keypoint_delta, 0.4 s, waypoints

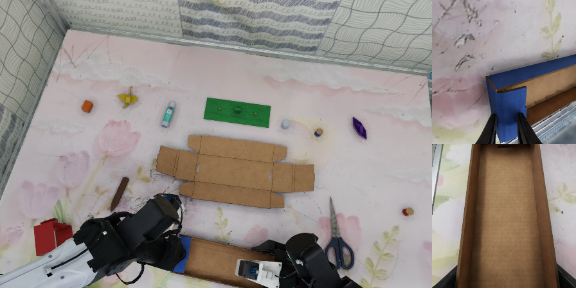R 95 754 -25, -63 76 13, 20 0 98, 85. L -83 728 12, 42 90 -9, 88 -43 -21, 24. Camera 767, 1 94 35, 100 -1 0

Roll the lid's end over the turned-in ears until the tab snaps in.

R500500500501500504499500496 L545501492418538521418507518
